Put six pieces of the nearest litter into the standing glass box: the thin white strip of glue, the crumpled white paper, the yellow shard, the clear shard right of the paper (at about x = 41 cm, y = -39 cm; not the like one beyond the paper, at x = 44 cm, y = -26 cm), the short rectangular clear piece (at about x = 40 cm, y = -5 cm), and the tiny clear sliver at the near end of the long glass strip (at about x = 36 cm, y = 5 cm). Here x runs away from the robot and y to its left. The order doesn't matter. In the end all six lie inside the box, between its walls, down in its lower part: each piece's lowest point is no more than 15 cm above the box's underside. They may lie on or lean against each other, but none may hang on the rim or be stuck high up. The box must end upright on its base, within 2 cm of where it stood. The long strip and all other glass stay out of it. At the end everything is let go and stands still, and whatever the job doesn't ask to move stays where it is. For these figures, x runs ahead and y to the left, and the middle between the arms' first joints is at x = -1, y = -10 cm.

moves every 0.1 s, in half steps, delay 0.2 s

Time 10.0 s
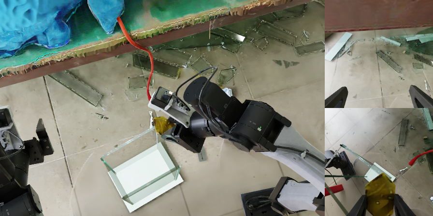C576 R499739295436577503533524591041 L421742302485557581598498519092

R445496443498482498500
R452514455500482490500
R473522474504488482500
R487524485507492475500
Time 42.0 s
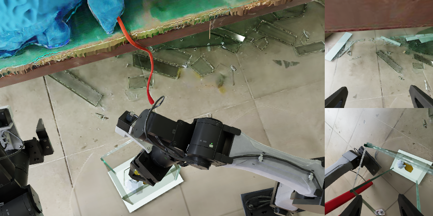C576 R488742279441579484549551571054 L421742302485557581598498519092

R563468571521484545500
R566494582526484540500
R565538588531480535500
R558566590536478532500
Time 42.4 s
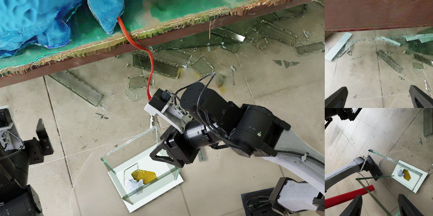C576 R502735291426566490539555574054 L421742302485557581598498519092

R543598585539474527500
R528610582542472525500
R507620575544470524500
R496626575545470520500
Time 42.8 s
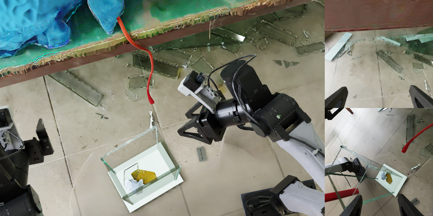C576 R514752306422562496535549580054 L421742302485557581598498519092

R481632578544470514500
R474642584541470509500
R464644591538468502500
R459642596538466496500
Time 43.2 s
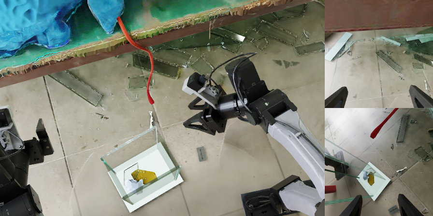C576 R515775316422562497525537590054 L421742302485557581598498519092

R445634603536462485500
R433622613538460477500
R415600619541458470500
R410596606537456461500
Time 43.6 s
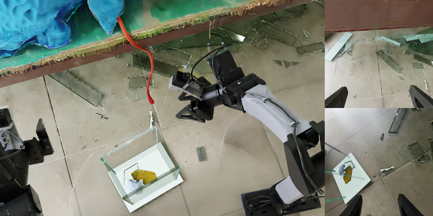C576 R509799330429570492514526596054 L421742302485557581598498519092

R419594581528458455500
R438598562519464449500
R461594541509470449500
R478590526505476450500
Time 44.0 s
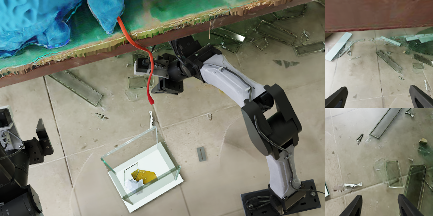C576 R490807349443582496496502600054 L421742302485557581598498519092

R496582509499482455500
R507578497494484460500
R517580487490490469500
R520584482489492477500
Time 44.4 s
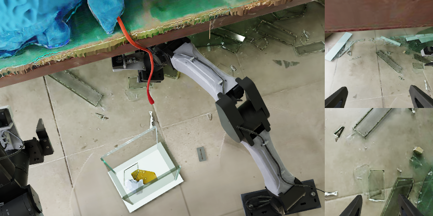C576 R482812356458591499487494599054 L421742302485557581598498519092

R523578478487494483500
R518568481486496487500
R516560481488496489500
R514556481488496491500
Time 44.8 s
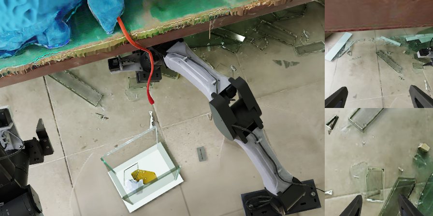C576 R483816356463593499485495599054 L421742302485557581598498519092

R512554482488496491500
R512554482488496491500
R512548484489496494500
R507528487493496496500
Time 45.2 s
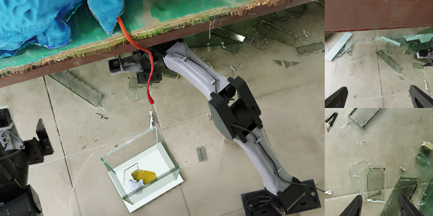C576 R484819355465594497484498599054 L421742302485557581598498519092

R501506494
hold
hold
hold
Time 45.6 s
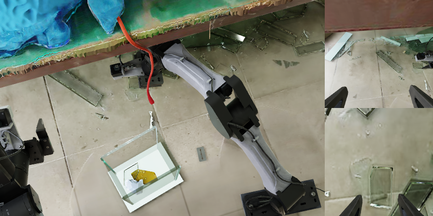C576 R485823354468595494483500599054 L421742302485557581598498519092

R496510499
R494522501
R491534502500498500500
R489544504
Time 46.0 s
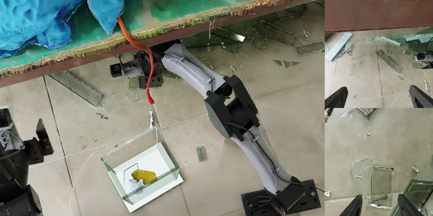C576 R485823354467594493483501598054 L421742302485557581598498519092

R487536505
R484520509503498505500
R481512510505498505500
R483516511505498505500
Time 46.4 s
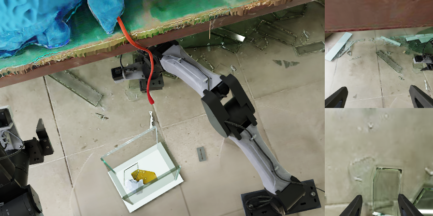C576 R485829353470595491482504598054 L421742302485557581598498519092

R486516509505498505500
R486514507
R489516506
R491516506
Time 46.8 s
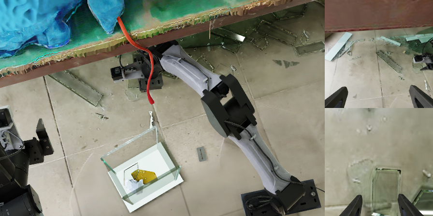C576 R484829353468594491481503598054 L421742302485557581598498519092

R491514504
R493512503
R493504503
R496504499
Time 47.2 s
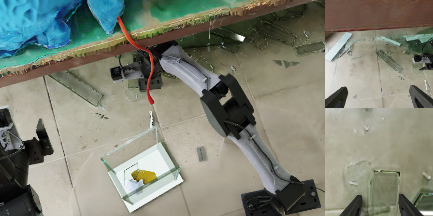C576 R484830354467594492481502598054 L421742302485557581598498519092

R500504498
R502504498
R503504497
R503504497
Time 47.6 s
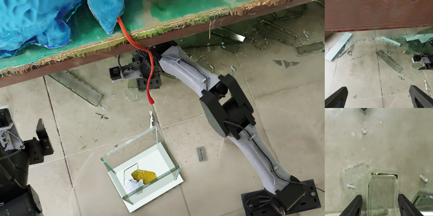C576 R483830354467594493481501598054 L421742302485557581598498519092

R503504497
R503504497
R503504497
R503504497
R503504497
R503504497498502498495
R503504497498500498495
R503504497498500498490
R503504497498500498490
R504504499498502498490
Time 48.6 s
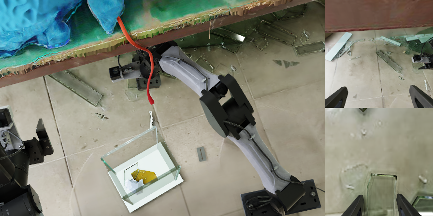C576 R483830354466594493481500598047 L421742302485557581598498519092

R504504499498502498490
R504504499498502498490
R504504499498500498495
R504504499498500498495
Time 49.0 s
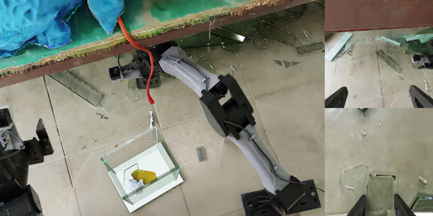C576 R482830354466594493481500598041 L421742302485557581598498519092

R504504499498500498495
R504504499498500498505
R504504499
R504504499
R504504499
R504504499
R504492499
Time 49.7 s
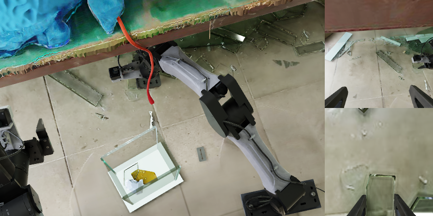C576 R482830354466594493481500598041 L421742302485557581598498519092

R506480499
R519460496499500506500
R534438493497500514500
R553420481497498524500
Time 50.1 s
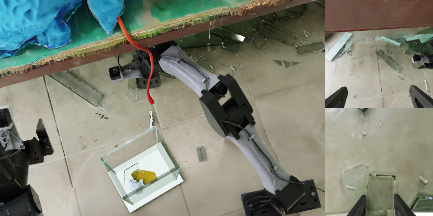C576 R483830354466594492481501598041 L421742302485557581598498519092

R562400476501498535500
R559380480512500550500
R546360485524500560500
R529332488538500573500
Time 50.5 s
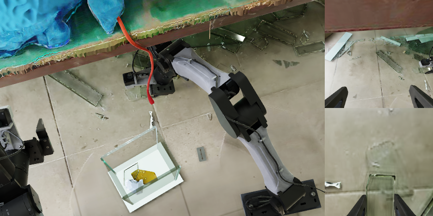C576 R498829344464592482482513598041 L421742302485557581598498519092

R520312492548500580500
R517294485556500582500
R519288477559500580500
R510278471558498574500
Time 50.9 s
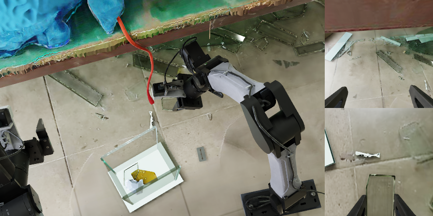C576 R511816332445583487486506599041 L421742302485557581598498519092

R505274468554496565500
R497268467548492553500
R496270460542490542500
R495280448531486529500
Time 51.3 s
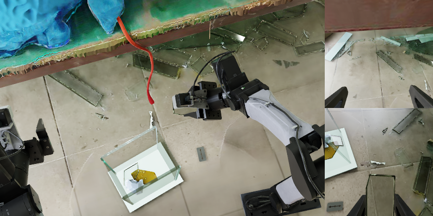C576 R516791325426568502488484598041 L421742302485557581598498519092

R490280443528484522500
R480280432525480518500
R475288415524476513500
R462308400522474505500
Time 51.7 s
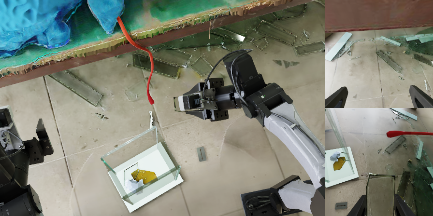C576 R514764319422563504484475595041 L421742302485557581598498519092

R454328392523474497500
R435366384521470490500
R426400388517472485500
R426444398512470484500
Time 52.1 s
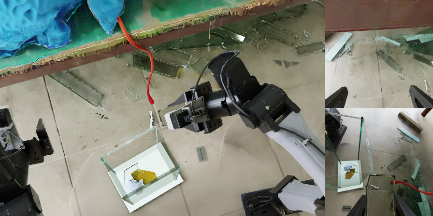C576 R502739302424565493464467587041 L421742302485557581598498519092

R431464410511470486500
R449490430509472488500
R461506443510470492500
R482524461512472490500
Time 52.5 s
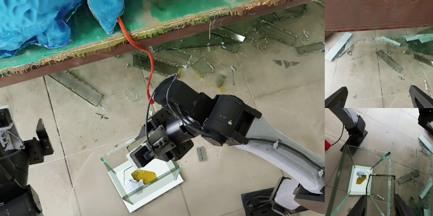C576 R487740285439576478441475577041 L421742302485557581598498519092

R491532476519472490500
R492512490517480497500
R489492502513488507500
R491464506511494517500
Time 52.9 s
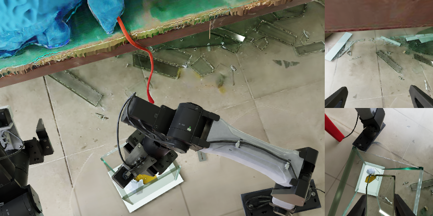C576 R484754279458586471427488567041 L421742302485557581598498519092

R491448506511496523500
R493442505511498525500
R493442505509498524500
R493442505509498524500
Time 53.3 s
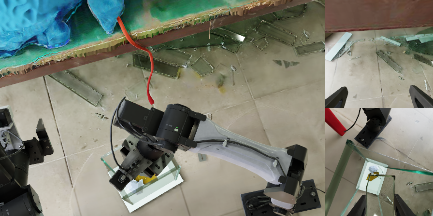C576 R484757279461587471425489566041 L421742302485557581598498519092

R493442505509498524500
R493446503510498522500
R495450503508500520500
R497456503506500518500
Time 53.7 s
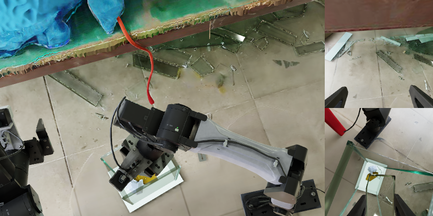C576 R484755279460587471425487565041 L421742302485557581598498519092

R496470501503500513500
R496488501503500507500
R494502501
R496506501
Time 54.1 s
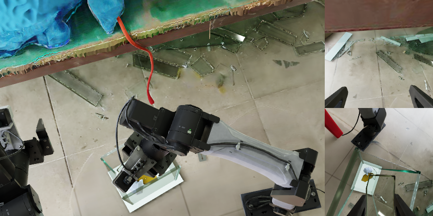C576 R484749279453584474426479564041 L421742302485557581598498519092

R498508502
R500508500
R500508500
R500508500
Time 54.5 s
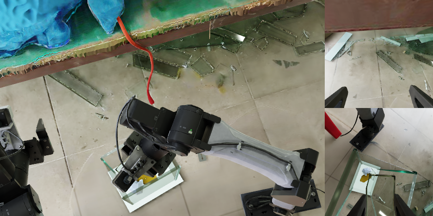C576 R483749280452584474427478564041 L421742302485557581598498519092

R500508500
R500508500
R500508500
R500508500
R500508500498500498515
R500508500498500498515
R500506500498500498509
R500506498
R508494500500500502500
